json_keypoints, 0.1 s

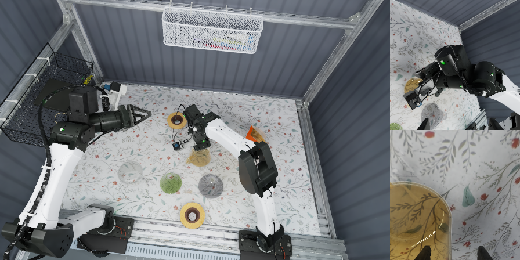R 367 -9 75, 21 11 -97, 86 46 24, 42. L 289 167 362, 54 -75 -39, -23 -57 79, 51. Camera -124 -23 956, 54 3 -84, 10 -100 3
{"right": {"points": [342.0, -22.4, 192.0, 340.6, -23.8, 68.0, 393.8, 4.9, 82.7]}, "left": {"points": [224.6, 256.6, 408.8, 280.6, 146.3, 390.2, 297.0, 186.8, 334.3]}}

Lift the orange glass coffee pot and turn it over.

{"right": {"points": [342.0, -22.4, 191.9, 342.6, -22.7, 68.5, 391.7, 3.8, 82.1]}, "left": {"points": [224.6, 256.5, 409.0, 280.2, 145.5, 391.1, 297.1, 187.4, 333.5]}}
